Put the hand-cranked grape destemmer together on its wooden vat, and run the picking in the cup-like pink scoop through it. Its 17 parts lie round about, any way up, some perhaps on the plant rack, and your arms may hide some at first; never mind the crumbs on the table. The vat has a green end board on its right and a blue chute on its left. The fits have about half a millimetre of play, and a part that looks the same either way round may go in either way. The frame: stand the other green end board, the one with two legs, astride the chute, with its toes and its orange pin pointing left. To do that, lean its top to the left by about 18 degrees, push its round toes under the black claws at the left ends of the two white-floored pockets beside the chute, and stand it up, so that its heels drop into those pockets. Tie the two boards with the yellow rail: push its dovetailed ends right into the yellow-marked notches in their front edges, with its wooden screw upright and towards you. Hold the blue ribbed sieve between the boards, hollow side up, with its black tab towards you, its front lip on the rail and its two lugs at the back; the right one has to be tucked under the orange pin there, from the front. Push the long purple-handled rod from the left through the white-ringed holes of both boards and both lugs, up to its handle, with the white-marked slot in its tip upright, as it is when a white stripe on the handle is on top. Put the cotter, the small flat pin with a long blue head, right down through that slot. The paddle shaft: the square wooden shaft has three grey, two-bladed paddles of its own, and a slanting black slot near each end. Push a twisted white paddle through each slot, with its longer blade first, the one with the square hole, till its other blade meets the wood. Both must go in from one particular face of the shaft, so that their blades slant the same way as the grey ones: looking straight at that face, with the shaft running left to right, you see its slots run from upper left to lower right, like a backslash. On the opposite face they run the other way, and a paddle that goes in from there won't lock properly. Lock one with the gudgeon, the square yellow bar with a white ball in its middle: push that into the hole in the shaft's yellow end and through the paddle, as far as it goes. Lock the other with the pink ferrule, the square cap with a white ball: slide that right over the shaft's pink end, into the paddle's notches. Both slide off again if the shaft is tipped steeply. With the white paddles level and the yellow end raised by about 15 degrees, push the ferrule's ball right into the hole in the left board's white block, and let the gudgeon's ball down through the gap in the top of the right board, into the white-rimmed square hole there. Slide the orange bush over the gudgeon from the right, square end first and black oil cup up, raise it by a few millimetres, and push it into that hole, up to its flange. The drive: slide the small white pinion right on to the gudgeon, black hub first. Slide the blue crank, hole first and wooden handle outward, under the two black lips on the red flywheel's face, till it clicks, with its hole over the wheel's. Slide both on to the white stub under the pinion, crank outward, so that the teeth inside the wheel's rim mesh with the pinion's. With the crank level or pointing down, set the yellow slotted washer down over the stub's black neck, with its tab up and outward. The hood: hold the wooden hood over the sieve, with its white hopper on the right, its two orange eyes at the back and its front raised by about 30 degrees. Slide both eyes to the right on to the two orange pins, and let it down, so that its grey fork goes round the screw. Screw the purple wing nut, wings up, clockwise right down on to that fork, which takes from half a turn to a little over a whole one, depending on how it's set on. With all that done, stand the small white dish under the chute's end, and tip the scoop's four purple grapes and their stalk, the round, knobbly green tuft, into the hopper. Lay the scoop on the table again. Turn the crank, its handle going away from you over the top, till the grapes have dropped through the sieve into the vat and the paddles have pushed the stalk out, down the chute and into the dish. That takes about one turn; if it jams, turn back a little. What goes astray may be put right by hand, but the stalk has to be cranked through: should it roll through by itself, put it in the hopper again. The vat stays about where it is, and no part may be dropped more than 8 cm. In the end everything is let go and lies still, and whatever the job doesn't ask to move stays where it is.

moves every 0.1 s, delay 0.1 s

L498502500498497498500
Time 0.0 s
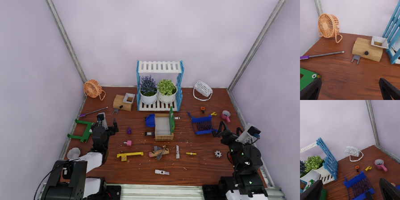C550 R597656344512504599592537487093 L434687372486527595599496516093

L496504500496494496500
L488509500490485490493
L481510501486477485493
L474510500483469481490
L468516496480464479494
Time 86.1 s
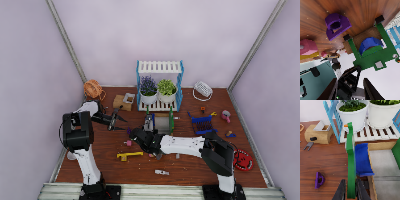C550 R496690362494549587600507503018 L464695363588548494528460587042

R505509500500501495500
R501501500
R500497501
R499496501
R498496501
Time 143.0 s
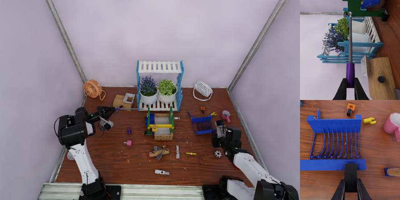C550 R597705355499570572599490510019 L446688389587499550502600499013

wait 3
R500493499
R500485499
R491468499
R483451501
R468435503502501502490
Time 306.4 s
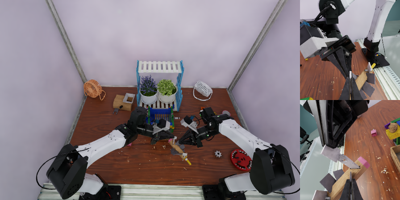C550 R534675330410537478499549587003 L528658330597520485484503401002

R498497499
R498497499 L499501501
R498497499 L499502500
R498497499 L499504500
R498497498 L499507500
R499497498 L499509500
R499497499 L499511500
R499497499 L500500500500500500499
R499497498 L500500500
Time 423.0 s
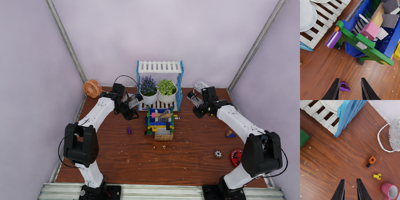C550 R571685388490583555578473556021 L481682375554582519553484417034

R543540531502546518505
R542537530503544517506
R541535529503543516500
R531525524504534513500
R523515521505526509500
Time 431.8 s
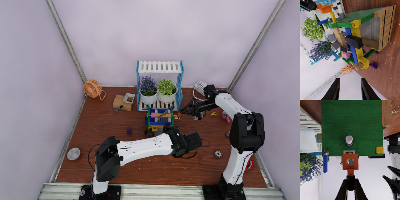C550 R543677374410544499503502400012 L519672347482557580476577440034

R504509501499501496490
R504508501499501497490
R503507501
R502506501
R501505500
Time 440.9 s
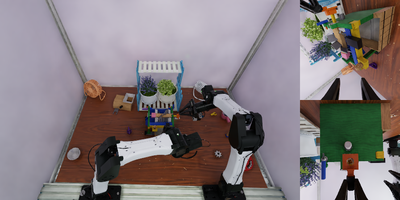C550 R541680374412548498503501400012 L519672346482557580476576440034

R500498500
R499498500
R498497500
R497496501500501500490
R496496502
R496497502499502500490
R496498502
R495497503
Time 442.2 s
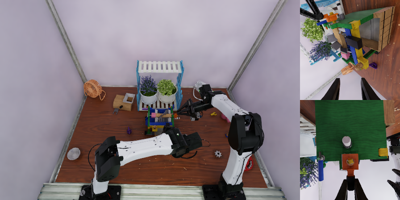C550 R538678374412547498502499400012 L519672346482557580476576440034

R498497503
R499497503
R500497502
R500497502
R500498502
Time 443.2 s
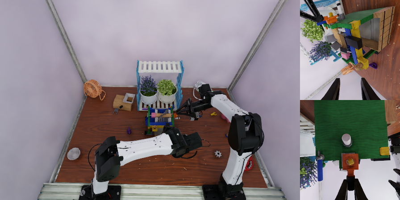C550 R537678374412547498501498400012 L519672346482557580476576440034

R501499502
R501499502
R500499501
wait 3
R500499501
R500499501501500500490
R500500502
R499500502502500500490
R498500502
R498500501
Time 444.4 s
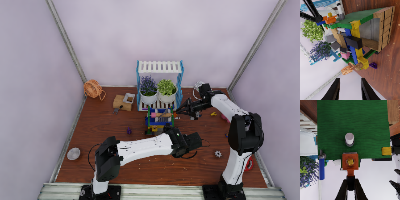C550 R537678375412548499501501400012 L519672346482557580476576440034

R497501500
R496501499
R496502498
R496502498
R496502498
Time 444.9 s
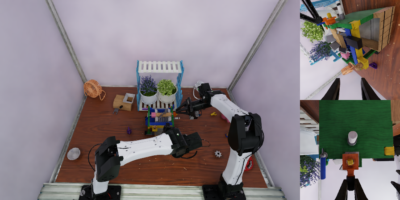C550 R536677375412548500501502400012 L519672346482557580476576440034

R496502498
R496502498
R500500500500500500490
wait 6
R500501499
hold
R500501498
R499501498
R499502498
R500503498
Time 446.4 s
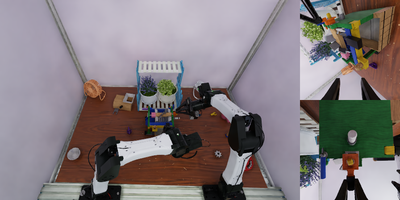C550 R536677375413549500500501400012 L519672346482557580476576440034

R499504497
R499504497
R499504497
R499504497
R499504497
R499504497
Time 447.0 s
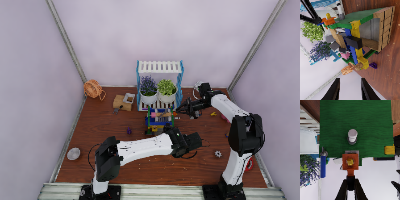C550 R536677375413549501500503400012 L519672346482557580476576440034

R500504498
R499503498
R499502499
R500502499
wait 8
R500501499
hold
R499502499
hold
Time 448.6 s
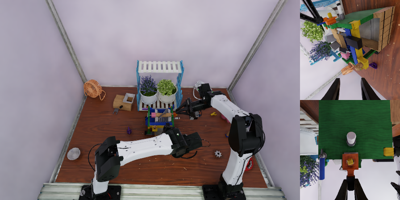C550 R536678375413549501500502400012 L519672346482557580476576440034

hold
R500501499
hold
hold
R500500499
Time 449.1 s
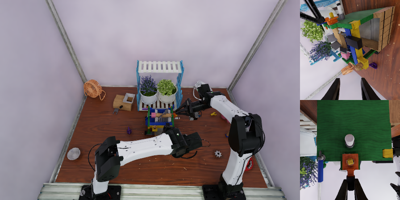C550 R536679374413549500501502400012 L519672346482557580476576440034

hold
R499500499
hold
hold
hold
hold
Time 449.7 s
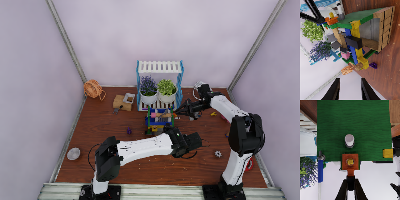C550 R536679374413549501500502400012 L519672346482557580476576440034

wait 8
R499499500
hold
R499498500
R499498501
R499498501
R498497501
R497497501
R497497501
R497497501
R497497501
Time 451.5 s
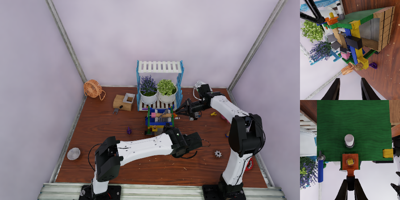C550 R536679374413548501500501400012 L519672346482557580476576440034

R496497501
R497497501
R497498500
R501498501
R503498501
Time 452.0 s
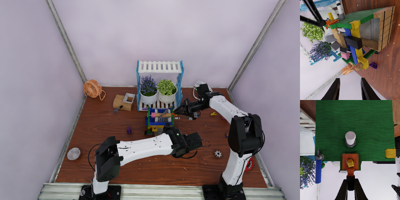C550 R534678374413549501501503400012 L519672346482557580476576440034

R503498500
R503498500
R503498500
R503498500
R503498500
R502499501
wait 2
R499499501499500501490
hold
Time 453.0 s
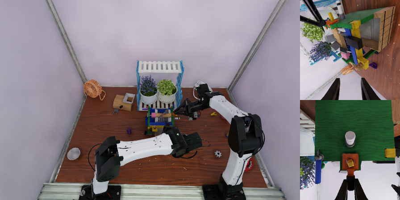C550 R534678374413549500501502400012 L519672346482557580476576440034

R498500502
R497500503
R497500503
R496500503
R496500503
R496500503
R496500503
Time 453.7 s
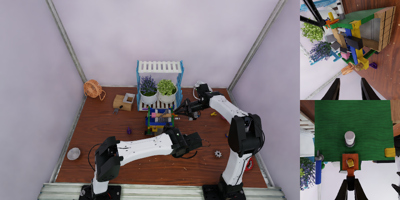C550 R534678374413549500500501400012 L519672346482557580476576440034

R496500503
R496500503
R496500503
R496500503
R496500502
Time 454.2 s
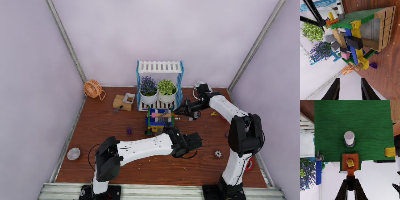C550 R534678374413549500500499400012 L519672346482557580476576440034

R496500502
R496500502
R496500502
R497500502
R497500502
R497500502
R498500502
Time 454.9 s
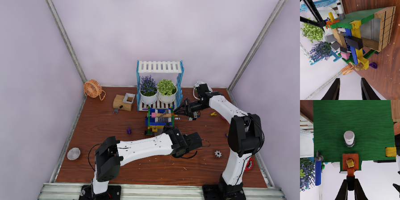C550 R534678374413549500500499400012 L519672346482557580476576440034

hold
hold
hold
R500500501501500500514
R500500501501500500509
R500500501501500500506
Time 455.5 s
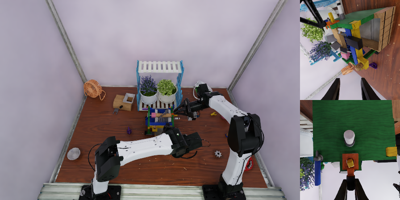C550 R533677374412547499501500400018 L519672346482557580476576440034

R506506501498502497500
R510509501497503495500
R509509500497503495500
R508509500497503495500
R507508500497502496500
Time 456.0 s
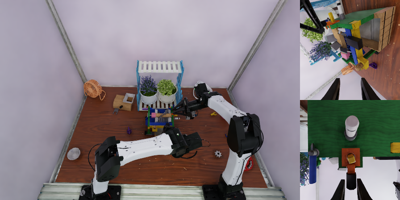C550 R531676374411545498503502400020 L519672346482557580476576440034

R505506500498502497500
R503504500
R501503500
R500502499
hold
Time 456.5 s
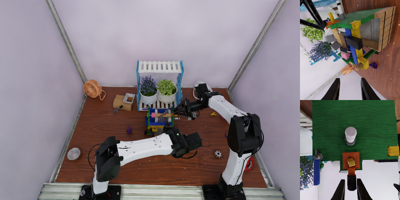C550 R533678374412548500501500400020 L519672346482557580476576440034

hold
R506498500
R513496501
R527493496501497498500
R537490491504493496500
R545502475508481491507
R548517458511470485507
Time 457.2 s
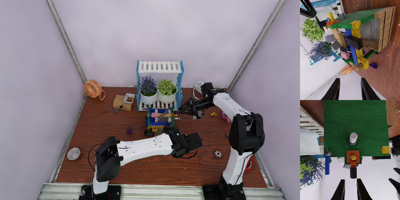C550 R542676375414550500501503400021 L519672346482557580476576440034

R549530445512462481509
R550534438513457479506
R552531439515455479509
R555532439515454479506
R557530441516454479508
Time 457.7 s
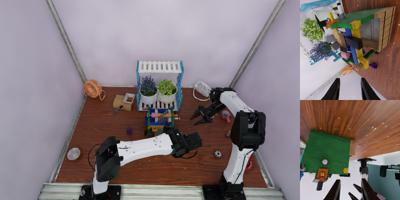C550 R562689360432570478542512410036 L519672346482557580476576440034

R559525444518454479506
R560522449520454479508
R561525454521455479506
R560526460521456479508
R558527465520457479505
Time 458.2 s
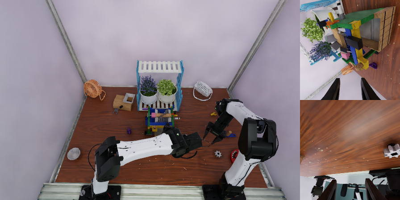C550 R581700341463586466580511441047 L519672346482557580476576440034

R547520478517465482500
R537514488513472486500
R524506500510482491500
R514502503506488494500
R508498503504493497500
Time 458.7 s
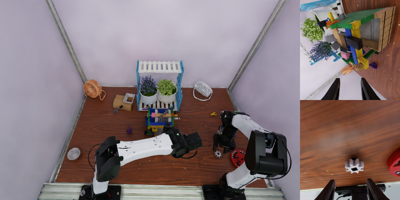C550 R597708330492596473597502476052 L519672346482557580476576440034

R504497501503495498500
R503496500502497499500
R502496499502497499500
R501497499
R501498498
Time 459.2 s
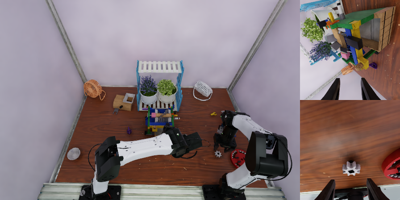C550 R598708331495597476598501481052 L519672346482557580476576440034

hold
hold
hold
hold
R499505498499501500500
R499511496
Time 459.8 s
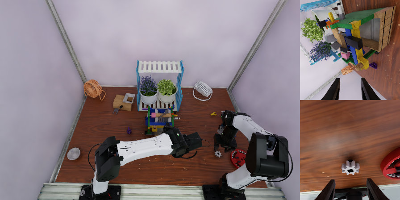C550 R599708331495597476598500482052 L519672346482557580476576440034

R499515496
R499515499500501501500
R499514502
R499511503
R499512502
